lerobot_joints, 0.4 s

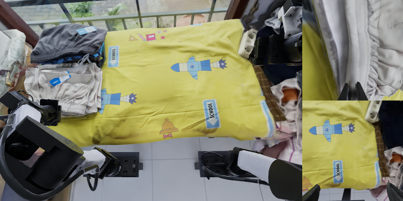R joints -14 78 99 -85 -5 -10, 275 -281 320, 46 -2 -89, -4 -100 0, 92. L joints 54 85 48 -30 15 -35, 224 466 79, 43 17 -89, 90 -10 42, 10. Camera -10 8 724, 38 9 -92, 0 -100 -9
{"right_j1.pos": -13.9, "right_j2.pos": 77.9, "right_j3.pos": 99.1, "right_j4.pos": -84.7, "right_j5.pos": -5.2, "right_j6.pos": -10.3, "right_grip.pos": 100, "left_j1.pos": 54.1, "left_j2.pos": 84.9, "left_j3.pos": 48.1, "left_j4.pos": -29.8, "left_j5.pos": 14.7, "left_j6.pos": -35.4, "left_grip.pos": 11}

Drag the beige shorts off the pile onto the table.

{"right_j1.pos": -13.9, "right_j2.pos": 77.9, "right_j3.pos": 99.2, "right_j4.pos": -84.7, "right_j5.pos": -5.2, "right_j6.pos": -10.3, "right_grip.pos": 100, "left_j1.pos": 50.8, "left_j2.pos": 83.0, "left_j3.pos": 57.5, "left_j4.pos": -37.7, "left_j5.pos": 9.8, "left_j6.pos": -37.7, "left_grip.pos": 0}
